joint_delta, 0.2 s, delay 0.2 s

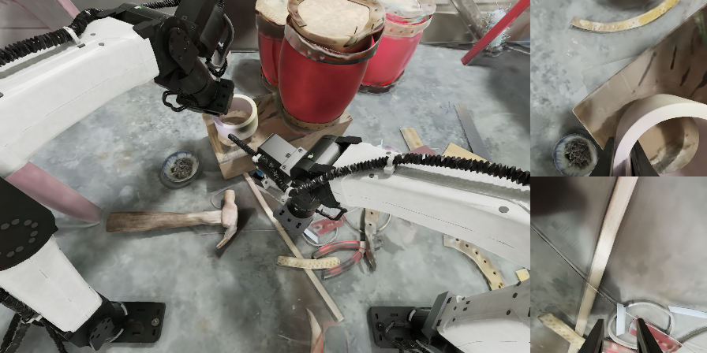R joints 49 102 69 -54 0 -2, 211 -61 55, 3 4 -100, 79 -62 0, 29. L joints -26 114 104 -57 -4 -10, 429 115 161, 38 -10 -92, -26 -97 0, 14. Camera 55 0 562, 45 1 -89, 2 -100 -1

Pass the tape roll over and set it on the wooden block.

R501501494473502498498 L500500500500500500493
